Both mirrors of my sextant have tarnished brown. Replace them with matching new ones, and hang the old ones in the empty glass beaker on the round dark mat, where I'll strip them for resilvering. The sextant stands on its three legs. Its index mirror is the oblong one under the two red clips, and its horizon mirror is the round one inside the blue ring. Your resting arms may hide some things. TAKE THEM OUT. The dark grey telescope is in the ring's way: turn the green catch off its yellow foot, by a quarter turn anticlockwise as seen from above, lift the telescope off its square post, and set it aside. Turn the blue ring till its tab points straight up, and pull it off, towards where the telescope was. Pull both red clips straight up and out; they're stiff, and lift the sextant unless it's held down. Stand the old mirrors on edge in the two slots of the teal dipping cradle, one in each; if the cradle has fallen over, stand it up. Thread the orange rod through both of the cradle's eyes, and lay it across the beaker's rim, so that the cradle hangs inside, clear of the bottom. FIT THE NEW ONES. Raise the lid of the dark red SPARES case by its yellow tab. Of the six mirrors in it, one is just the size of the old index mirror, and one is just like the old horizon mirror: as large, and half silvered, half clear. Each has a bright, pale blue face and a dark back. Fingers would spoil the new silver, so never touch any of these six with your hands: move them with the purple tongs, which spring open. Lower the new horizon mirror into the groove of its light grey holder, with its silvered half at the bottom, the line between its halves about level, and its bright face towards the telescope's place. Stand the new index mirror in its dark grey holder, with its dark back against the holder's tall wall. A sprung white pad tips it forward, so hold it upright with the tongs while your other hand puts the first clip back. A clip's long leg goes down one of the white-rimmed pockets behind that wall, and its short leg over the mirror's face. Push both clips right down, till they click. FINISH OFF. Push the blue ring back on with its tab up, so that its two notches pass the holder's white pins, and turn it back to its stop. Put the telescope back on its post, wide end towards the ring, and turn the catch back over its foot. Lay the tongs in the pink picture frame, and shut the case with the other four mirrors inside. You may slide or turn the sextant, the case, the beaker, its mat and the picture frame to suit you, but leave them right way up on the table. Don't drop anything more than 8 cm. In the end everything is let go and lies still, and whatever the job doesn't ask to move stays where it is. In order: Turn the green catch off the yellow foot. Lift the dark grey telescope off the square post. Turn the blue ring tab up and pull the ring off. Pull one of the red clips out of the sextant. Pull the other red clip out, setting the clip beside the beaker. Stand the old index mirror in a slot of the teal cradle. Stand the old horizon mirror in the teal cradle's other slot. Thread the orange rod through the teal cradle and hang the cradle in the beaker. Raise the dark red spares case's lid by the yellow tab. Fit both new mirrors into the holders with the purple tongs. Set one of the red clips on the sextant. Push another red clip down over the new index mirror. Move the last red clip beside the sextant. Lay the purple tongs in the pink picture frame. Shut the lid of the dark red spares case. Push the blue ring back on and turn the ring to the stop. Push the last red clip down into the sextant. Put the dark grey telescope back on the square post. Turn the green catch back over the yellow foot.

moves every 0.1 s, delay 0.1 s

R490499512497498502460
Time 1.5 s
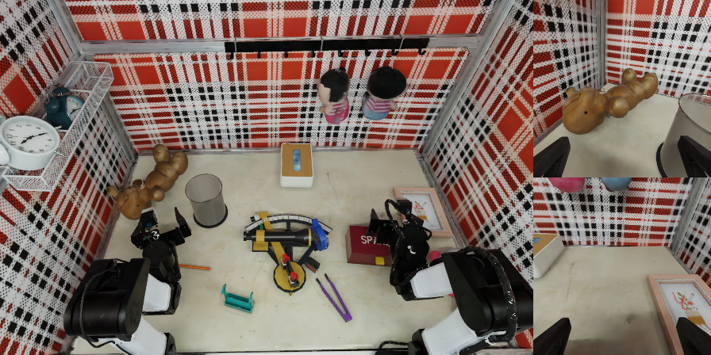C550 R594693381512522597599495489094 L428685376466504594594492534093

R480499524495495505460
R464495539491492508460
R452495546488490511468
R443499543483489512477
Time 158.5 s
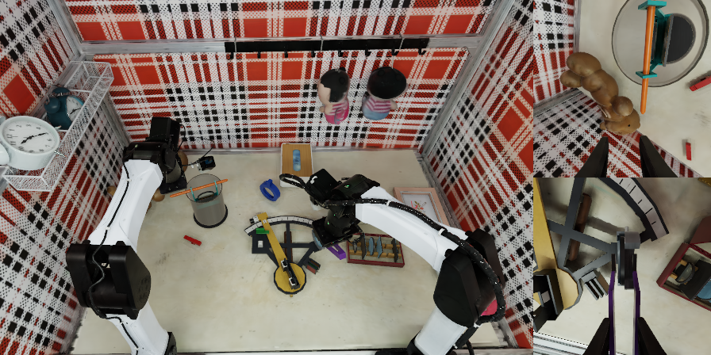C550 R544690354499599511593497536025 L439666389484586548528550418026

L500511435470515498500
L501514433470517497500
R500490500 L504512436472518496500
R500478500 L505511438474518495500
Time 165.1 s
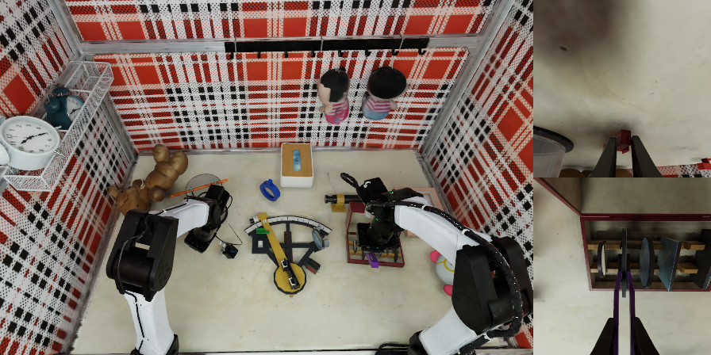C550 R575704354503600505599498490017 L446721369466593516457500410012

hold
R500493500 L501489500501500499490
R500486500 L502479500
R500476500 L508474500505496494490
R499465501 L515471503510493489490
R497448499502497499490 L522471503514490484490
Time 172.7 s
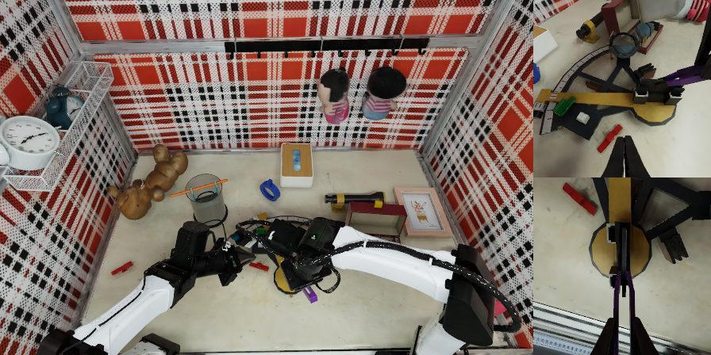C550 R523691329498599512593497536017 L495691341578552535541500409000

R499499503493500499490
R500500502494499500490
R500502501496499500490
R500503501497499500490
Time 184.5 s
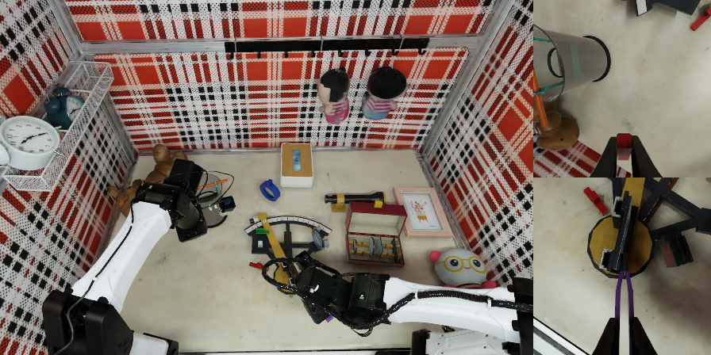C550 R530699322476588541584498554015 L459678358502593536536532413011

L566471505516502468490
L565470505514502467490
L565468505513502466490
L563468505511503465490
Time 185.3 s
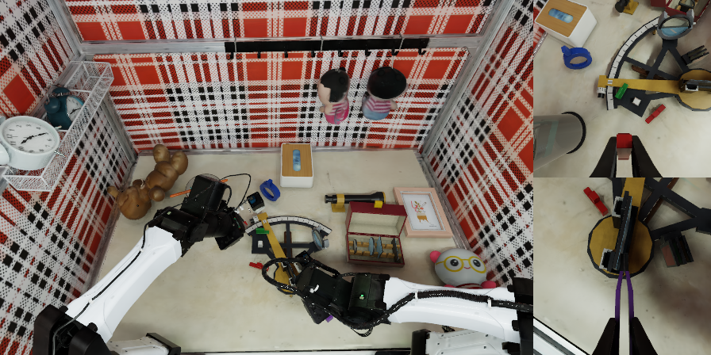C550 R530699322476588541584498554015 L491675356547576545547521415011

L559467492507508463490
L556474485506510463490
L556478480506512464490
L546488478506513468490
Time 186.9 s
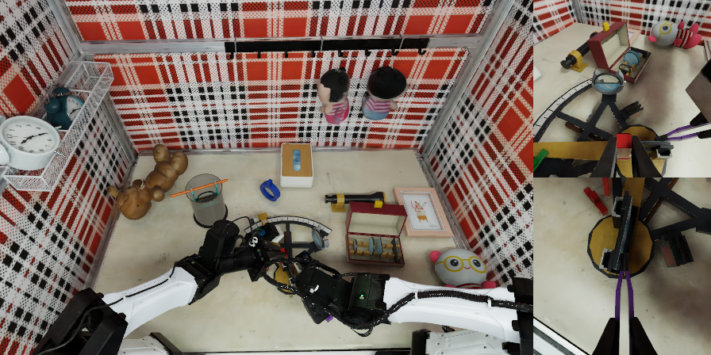C550 R530699322476588541584498554015 L515686342585541533537498407011

L502490502502500498490
L501493501
L500494501
L500496501
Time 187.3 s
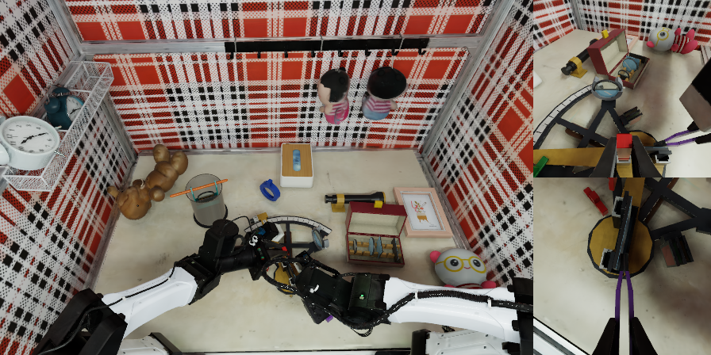C550 R530699322476588541584498554015 L516684342586539533536498407011

hold
L499502501
L499504500
L499504500
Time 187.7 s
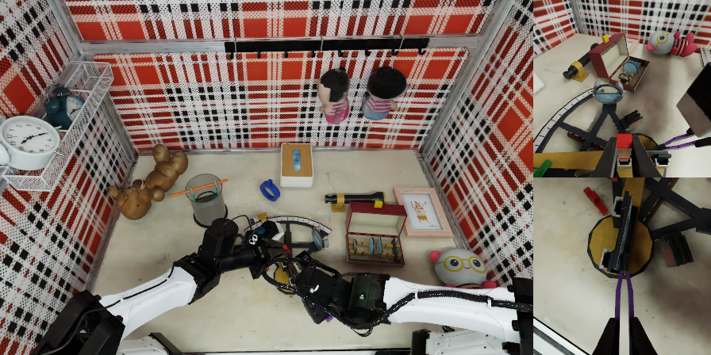C550 R530699322476588541584498554015 L516682343587537533536499407011

L499503500
L499503501
L499502501
hold
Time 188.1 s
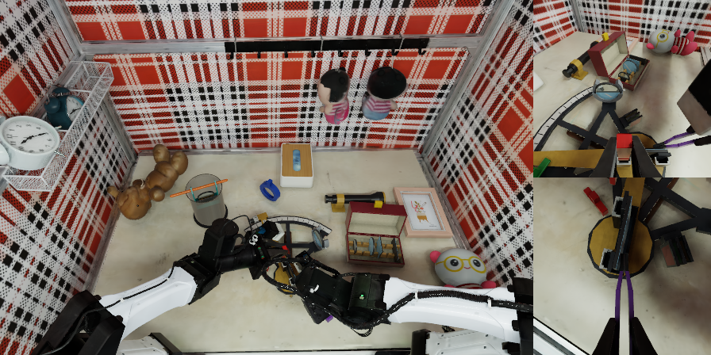C550 R530699322476588541584498554015 L516683342586538533536499407011

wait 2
L500506499502501498490
L501511498503502497490
L501516498502502497490
L500519497
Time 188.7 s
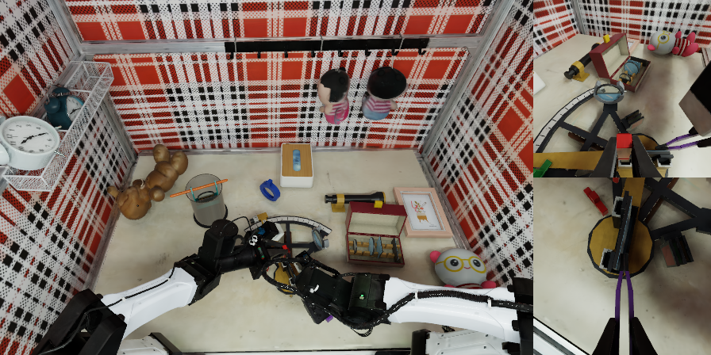C550 R530699322476588541584498554015 L516684343586537534537500407011

L502514498
L504509498502502498490
L504507498
L502506497
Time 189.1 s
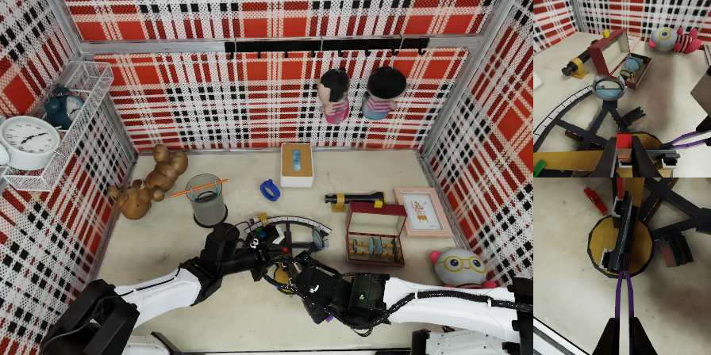C550 R530699322476588541584498554015 L516687343587536534536500407011

L500506496
L499506496
L499507495
L499508495
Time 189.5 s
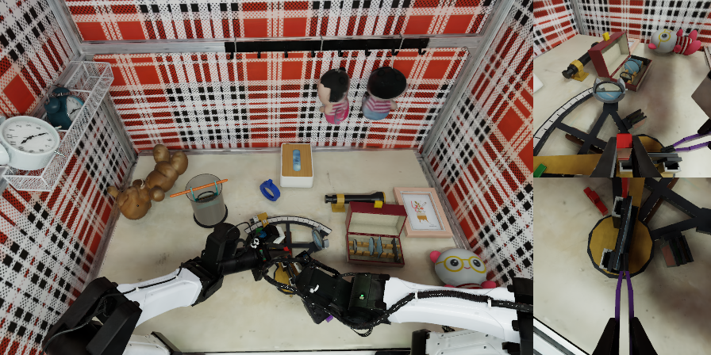C550 R530699322476588541584498554015 L517687344587535534536501407011

L499507496
L500504497
L500504497
L500503498
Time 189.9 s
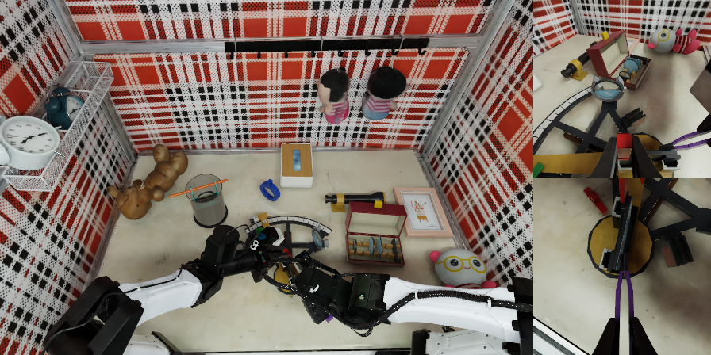C550 R530699322476588541584498554015 L517688343588534534536501407011

L500504498
L500504498
L500503499
L499503499
L499503499
L499503499
L499503499
L499503499
L499503499
L497501498
L495498497
L495498497
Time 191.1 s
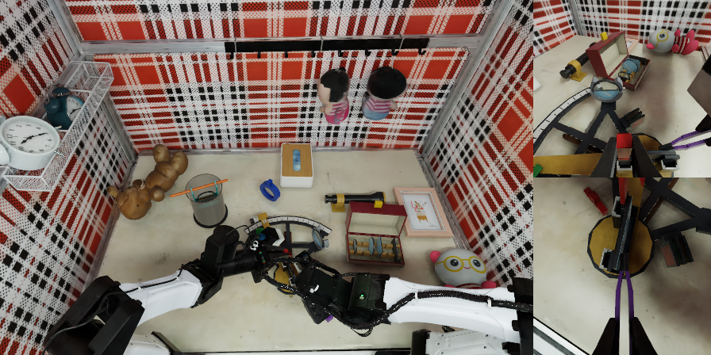C550 R530699322476588541584498554015 L517688343588534533535501406011

L496498497
L498497500
L500494502503499499490
L501495503503499499490
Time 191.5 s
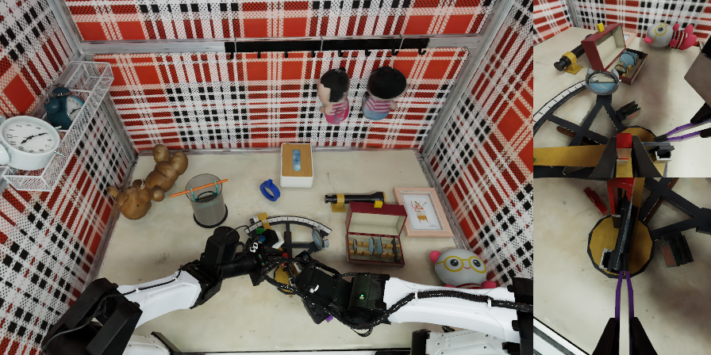C550 R530699322476588541584498554015 L516690341587538531535498406011

L501497503503499499490
L500497504503499498490
L500497504503499498490
L500497504503499499490
L500497504503499499490
L499497504
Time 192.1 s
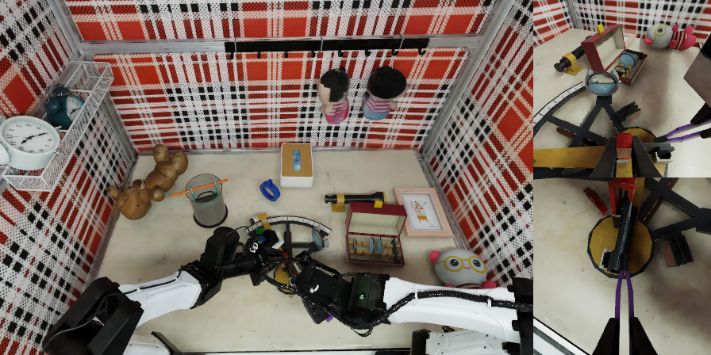C550 R530699322476588541584498554015 L516690341587537531534498406011

L499497504
L500497503
L500497502
L500497502
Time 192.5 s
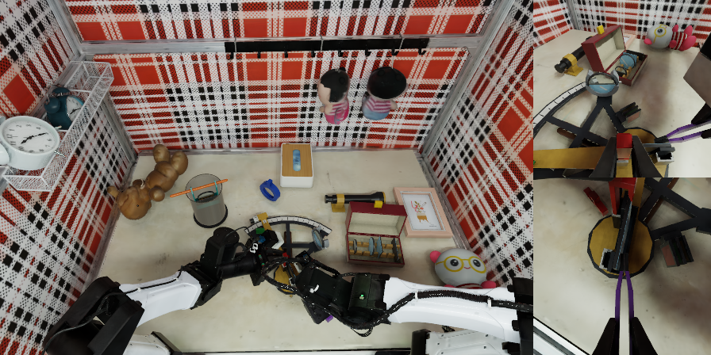C550 R530699322476588541584498554015 L516690341588536532534499406011

L500497503
L500497502
L500497502
L500497502
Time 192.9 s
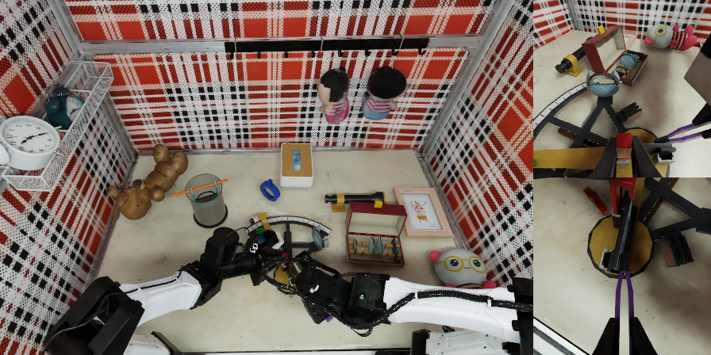C550 R530699322476588541584498554015 L516690341588536532534500406011

L500497501
L501498501
L501498500
L501498500
L501498500
L500498500
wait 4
L501501501
L502503502
L502507502
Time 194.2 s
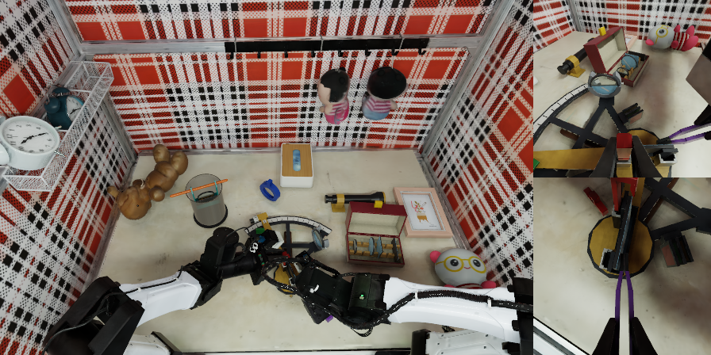C550 R530700322476588541584498554015 L516690342587536533535501406011

L502510502
L502512501
L501511501
L501512500
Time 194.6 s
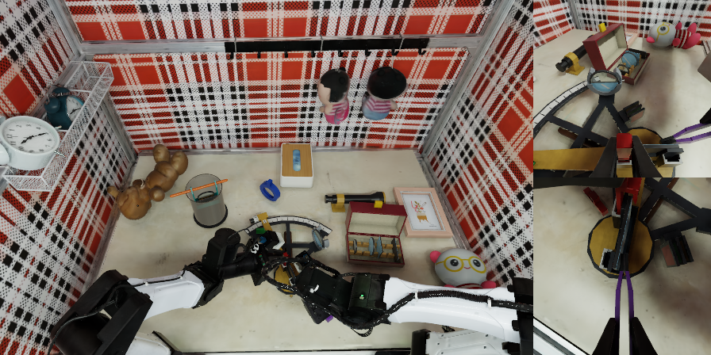C550 R530700322476588541584498554015 L517693342587536533535500406011

L501512501
L501508500
L501506500
L500504500
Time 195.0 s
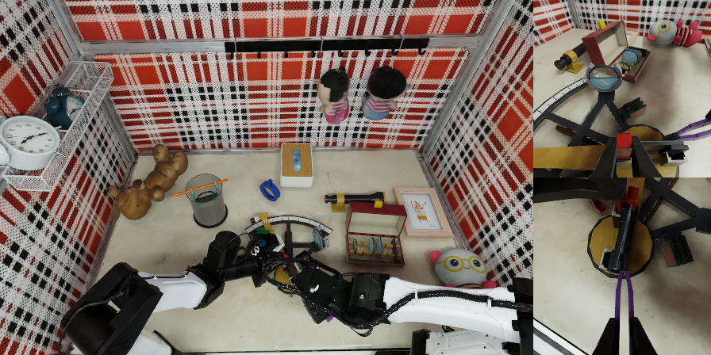C550 R530700322476588541584497554015 L517695343588535533535501406011

L500504500
L500504500
L500504500
L500504499
L500503499
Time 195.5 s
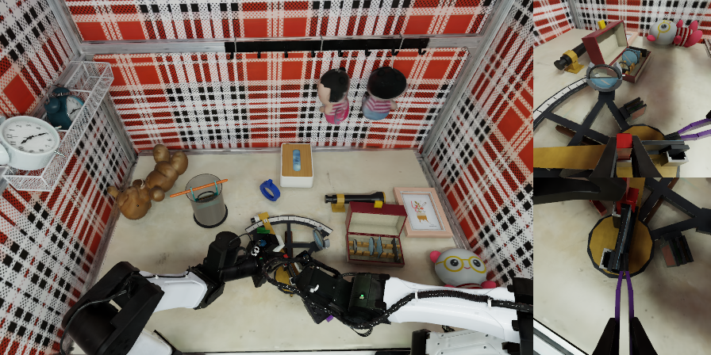C550 R530700322477588541584497554015 L517695343588535533535501406011

L500502499
L500502499
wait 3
L500509500
L500516500
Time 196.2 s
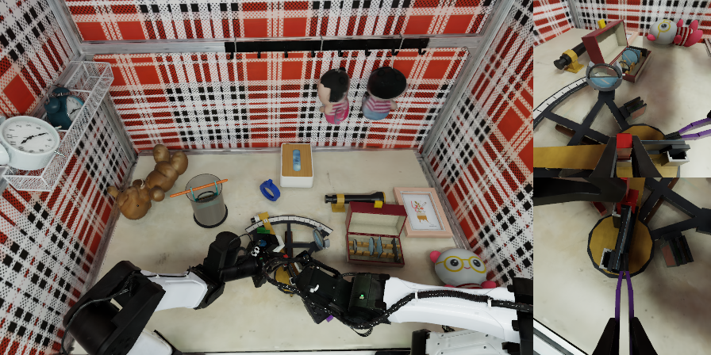C550 R530700322477588541584497554015 L517696343588535533535501406011

L500521500
R498500500 L499525499500500501490
R496500499 L497525498498499503490
R495499499 L495524498496498505490
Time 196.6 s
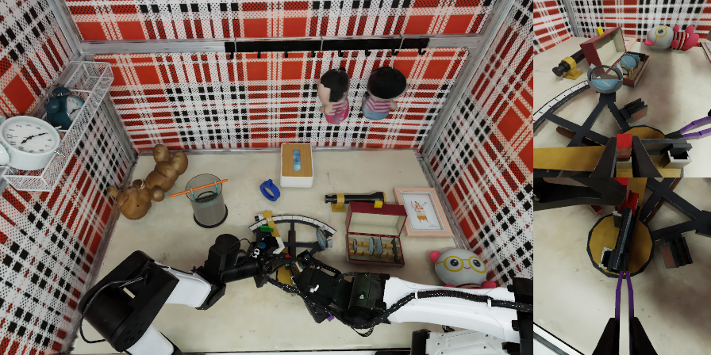C550 R531700323478588542585495553015 L518697343590529532532504405011

R495499499 L493525498494497507490
R495499499 L493525498493496507490
R495499499 L493515498493496507490
R495499499 L493504499493496507490
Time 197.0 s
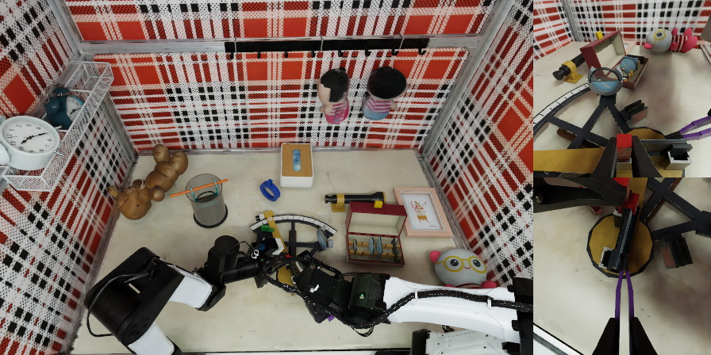C550 R531700323479588543585495552015 L519697343591527532532505405011

R495499499 L493505499493497508490
R497500500 L494506499494497507490
R502500501 L497506501495498505490
R502500501 L497506501496498504490
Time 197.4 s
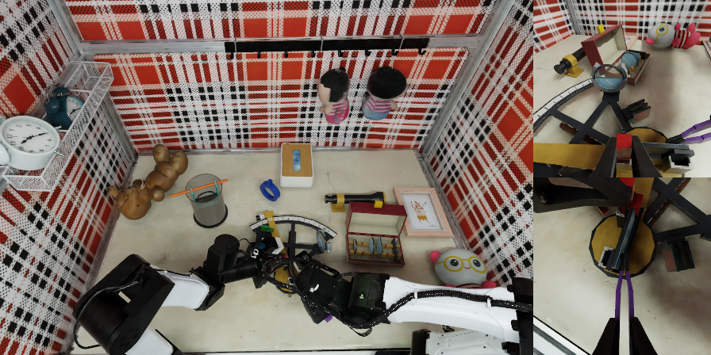C550 R530700322475588541584499554015 L517697343589531533534503406011

R502500501 L498505501496498503490
R502500501 L498505501496498503490
R502500501 L498506501497498503490
R502500501 L498506500497498503490
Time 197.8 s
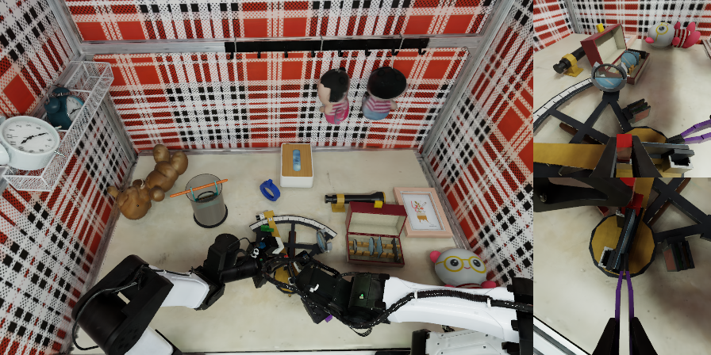C550 R530700322475588541584499554015 L517697343589532532533503406011

R502500501 L498505500497498502490
L498505500498498502490
R502500501 L498505500
L498505500
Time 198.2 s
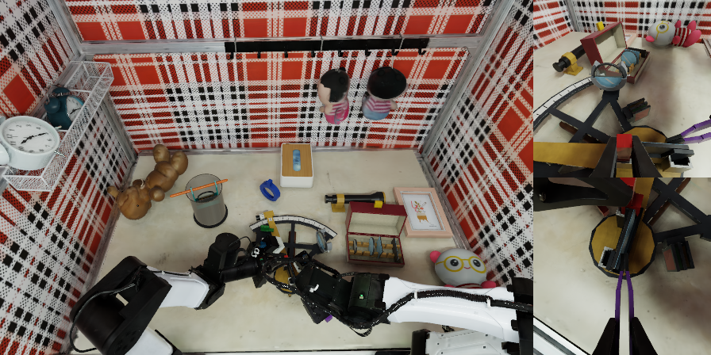C550 R530700322475588541584498554015 L517697343589533532534502406011

L498505500
R508498491 L498505500498499501515
R514495482 L498505500498499501515
R518494473 L498504500499499501512
